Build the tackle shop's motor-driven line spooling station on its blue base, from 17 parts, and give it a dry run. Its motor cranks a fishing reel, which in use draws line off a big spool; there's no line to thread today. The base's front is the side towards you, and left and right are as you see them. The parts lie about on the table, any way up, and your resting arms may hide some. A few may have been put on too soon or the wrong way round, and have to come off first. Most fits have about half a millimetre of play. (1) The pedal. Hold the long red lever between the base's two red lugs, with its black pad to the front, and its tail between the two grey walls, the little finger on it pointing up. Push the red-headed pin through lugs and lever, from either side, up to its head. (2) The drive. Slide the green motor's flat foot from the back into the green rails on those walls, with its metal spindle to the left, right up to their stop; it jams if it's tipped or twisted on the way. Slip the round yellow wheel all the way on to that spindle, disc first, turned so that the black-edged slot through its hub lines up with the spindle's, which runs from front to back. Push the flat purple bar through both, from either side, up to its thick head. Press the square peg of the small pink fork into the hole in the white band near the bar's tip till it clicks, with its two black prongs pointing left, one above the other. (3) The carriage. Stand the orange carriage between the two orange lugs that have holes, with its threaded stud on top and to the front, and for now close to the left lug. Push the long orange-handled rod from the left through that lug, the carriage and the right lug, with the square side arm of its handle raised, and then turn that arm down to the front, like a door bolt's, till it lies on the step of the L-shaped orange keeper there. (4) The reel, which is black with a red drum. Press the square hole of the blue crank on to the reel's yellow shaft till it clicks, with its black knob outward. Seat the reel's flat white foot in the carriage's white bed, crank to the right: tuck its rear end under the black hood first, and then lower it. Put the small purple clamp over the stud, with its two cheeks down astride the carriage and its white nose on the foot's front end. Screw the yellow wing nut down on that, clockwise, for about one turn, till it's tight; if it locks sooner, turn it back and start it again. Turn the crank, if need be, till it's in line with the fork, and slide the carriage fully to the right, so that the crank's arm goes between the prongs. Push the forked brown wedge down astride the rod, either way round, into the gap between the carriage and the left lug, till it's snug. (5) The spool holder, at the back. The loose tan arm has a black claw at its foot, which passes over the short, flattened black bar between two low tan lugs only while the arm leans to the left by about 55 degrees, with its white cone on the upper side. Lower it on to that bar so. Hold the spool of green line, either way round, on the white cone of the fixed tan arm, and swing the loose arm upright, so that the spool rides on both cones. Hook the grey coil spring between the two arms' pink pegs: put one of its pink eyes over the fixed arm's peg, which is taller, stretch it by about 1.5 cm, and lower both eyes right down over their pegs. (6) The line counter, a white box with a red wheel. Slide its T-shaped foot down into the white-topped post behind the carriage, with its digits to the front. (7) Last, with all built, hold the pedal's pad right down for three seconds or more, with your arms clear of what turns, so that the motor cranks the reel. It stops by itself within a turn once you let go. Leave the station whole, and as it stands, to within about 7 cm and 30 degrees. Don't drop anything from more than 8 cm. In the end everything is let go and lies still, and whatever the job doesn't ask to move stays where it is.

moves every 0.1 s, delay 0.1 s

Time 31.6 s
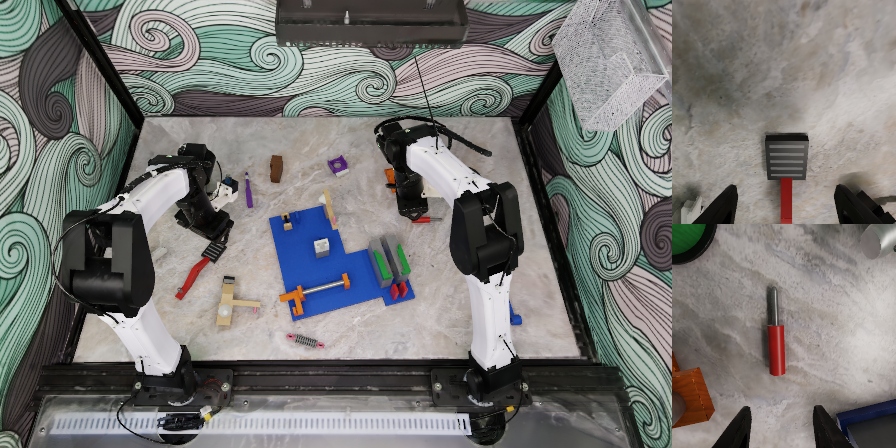C562 R547712374525597499503498400042 L426713357499600498588500452066

R500502507
R501501506
R502499504
R502498502
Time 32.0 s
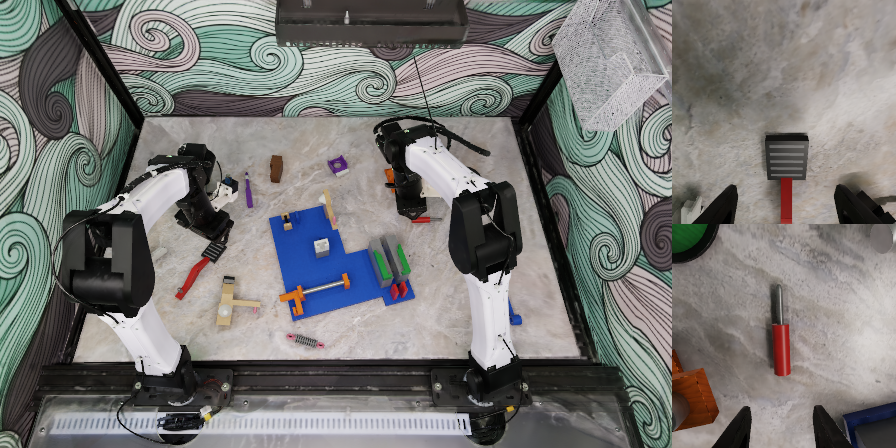C562 R547713375526597500502499400042 L426713357499600498588500452066

R501499501
hold
hold
hold
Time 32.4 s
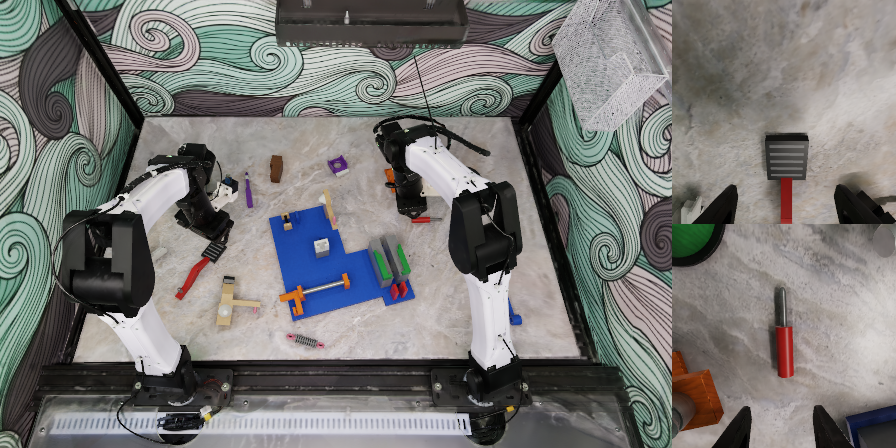C562 R547712376526596501502500400042 L426713357499600498588500452066

L499506501
L498512502
L498518502
L498521503501499500500
L499514504
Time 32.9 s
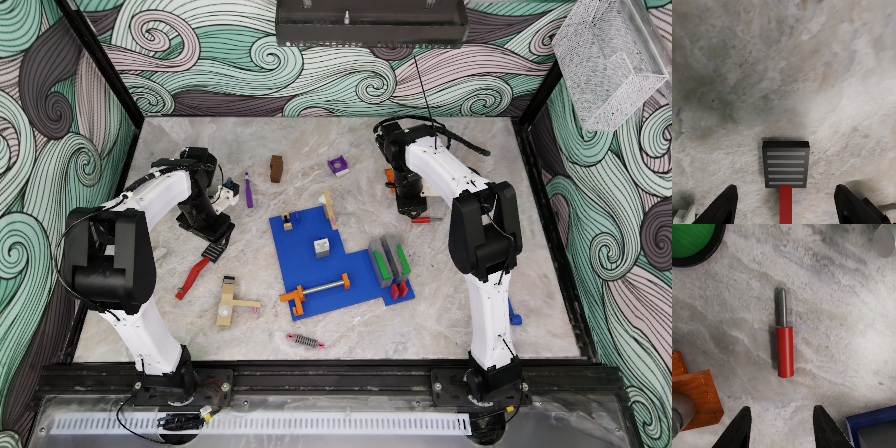C562 R547712376526596501502500400042 L426717356499600496588500452066

L499512505
L499510505
L499510504
L498510502
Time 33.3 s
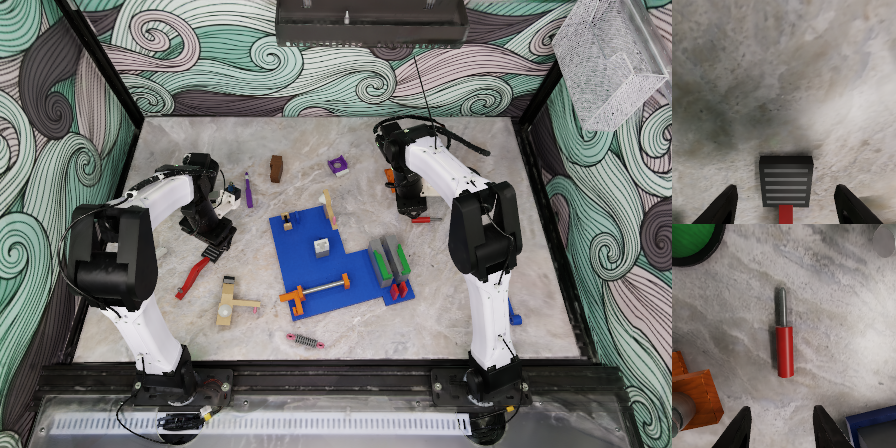C562 R547712376526596501502500400042 L426720356499600497588500452066

L498509502
L499508502
L499508502500500500500
L498508501
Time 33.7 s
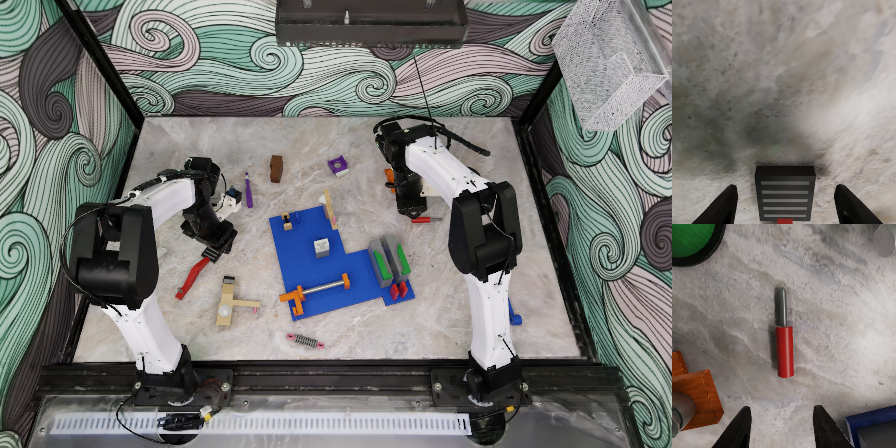C562 R547712376526596501502500400042 L426723356499600497588500452066

L498506501
L499504500
L499503501
L499502501
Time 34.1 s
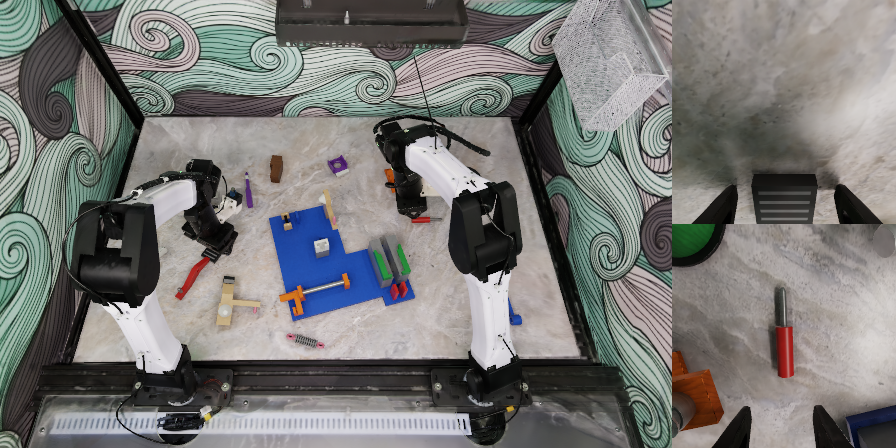C562 R547712376526596501502500400042 L426725356499600497588500452066

L498501502
L499501502
L499501501
L498501501
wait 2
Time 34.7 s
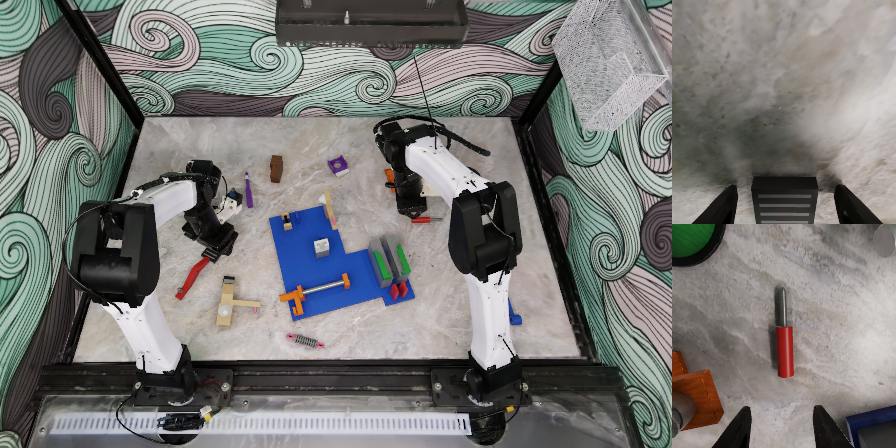C562 R547712376526596501502500400042 L426725356499600497588500452066

L499500501500500500460
L500500500500500500460
L500500500500500500460
L500500500500500500461
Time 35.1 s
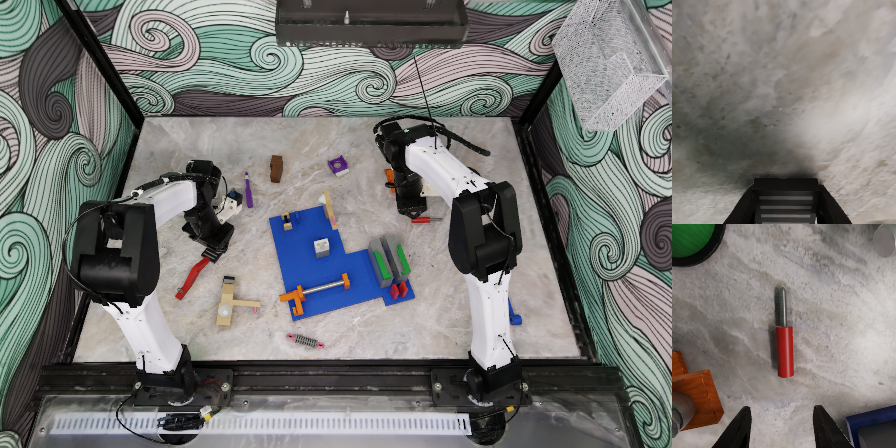C562 R547712376526596501502500400041 L426725356499600497588500452040

L500500500500500500461
L500500500500500500461
R500503502501498502500
R499506504503497503500
R501508503503497504500
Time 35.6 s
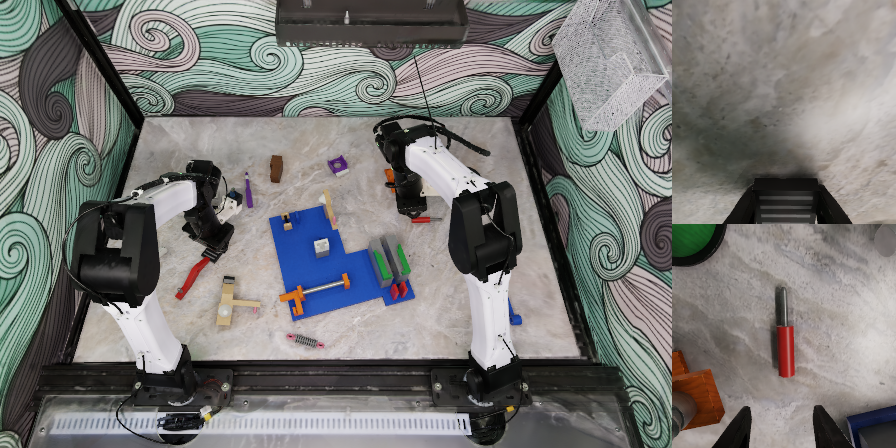C562 R547713376526597502503501400041 L426725356499600497588500452040

R503509499502497504500
R505510499502497503500
R505510500502498503500
R505505502503499503500
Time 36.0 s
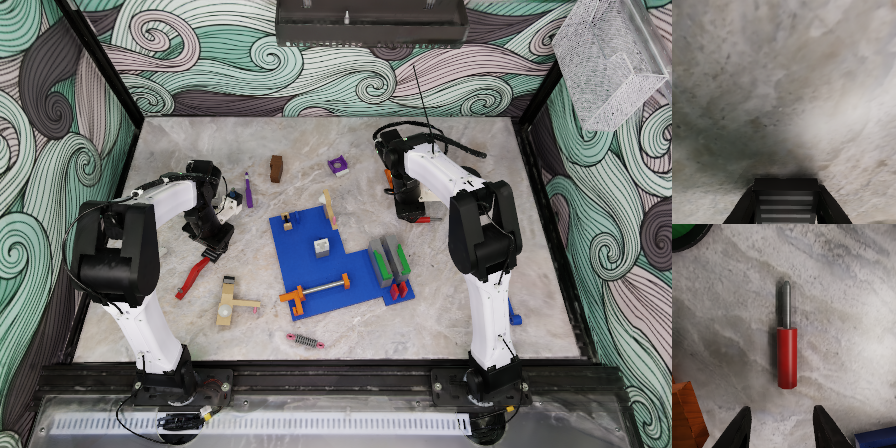C562 R547719376525597502506501400041 L426725356499600497588500452040

R506504502502500503500
R507504501
R507504499
R507505497
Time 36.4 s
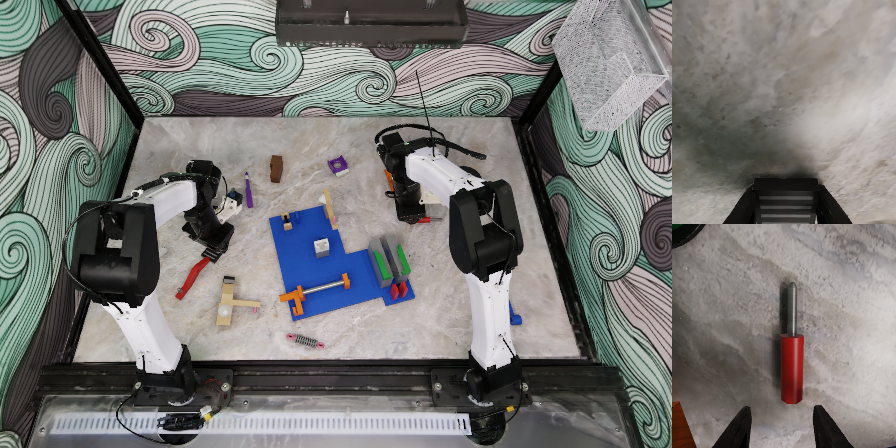C562 R548722377525597504506502400041 L426725356499600497588500452040

R506505497
R506504497500500501500
R506503498
R506504497
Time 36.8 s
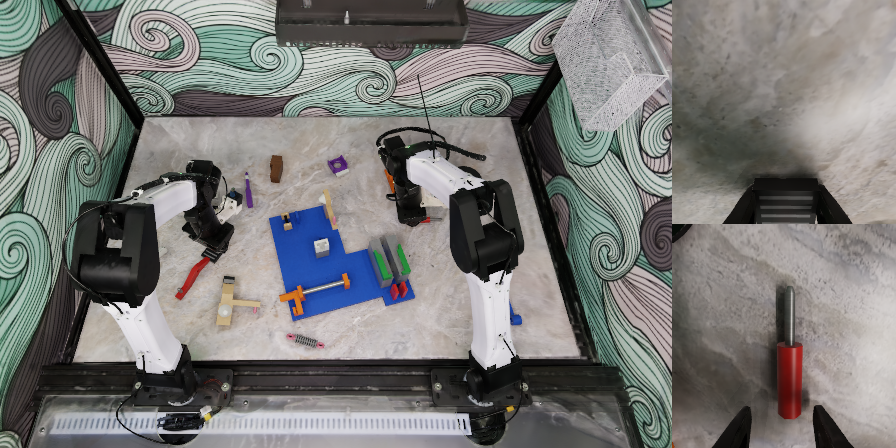C562 R549723376524597504506503400041 L426725356499600497588500452040

R507504496
R507504495
R507502497
R506500497
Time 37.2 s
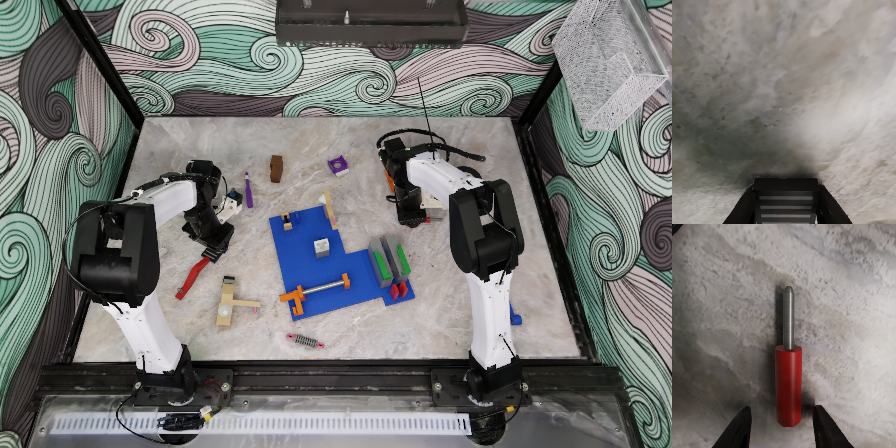C562 R549725376524597504506503400041 L426725356499600497588500452040

R506500497
R506500497
R506500496
R505499497
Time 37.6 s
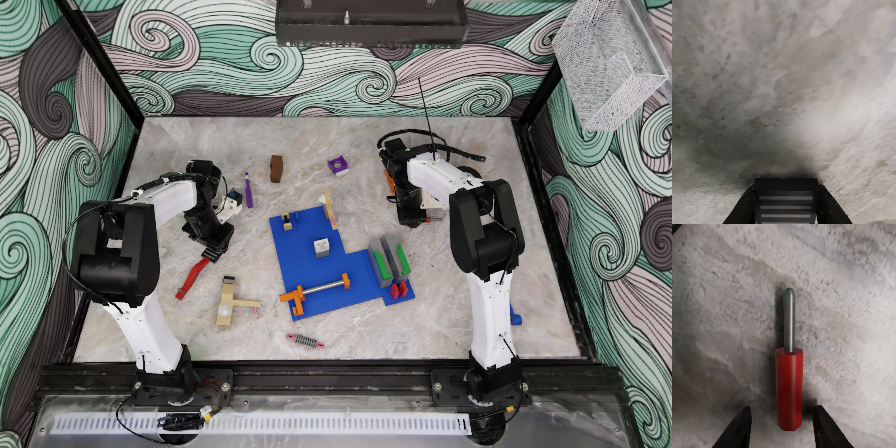C562 R549725376524597504506503400041 L426725356499600497588500452040

R504499497
R502499498
R500499498
hold
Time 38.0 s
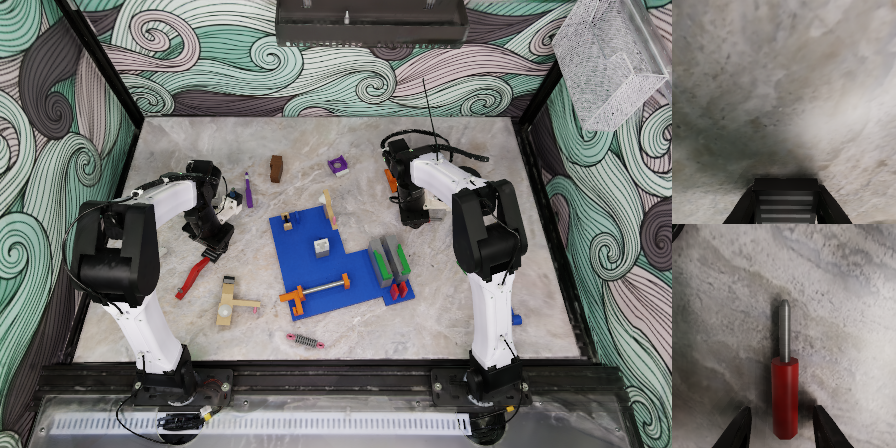C562 R551725376524597504506503400041 L426725356499600497588500452040

hold
hold
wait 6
R499499500499500500460
R498499500499500500460
